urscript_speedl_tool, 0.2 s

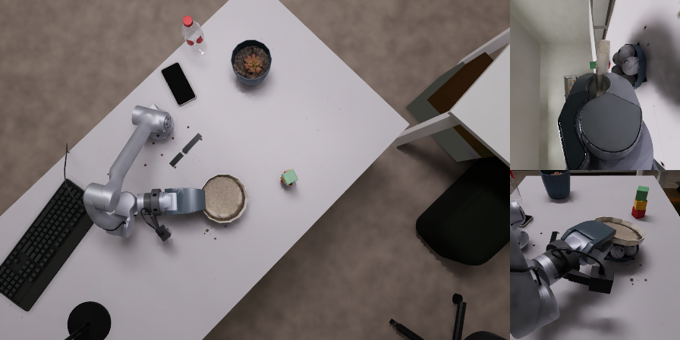R -175 1223 -10, 99 9 6, -9 100 0, 21. Camera 1324, 0 100 7, 100 0 0

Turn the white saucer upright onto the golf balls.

speedl(in_tool([0.008, 0.074, 0.019, 0.01, -0.01, 0.01]), a=5)
rq_move(214)
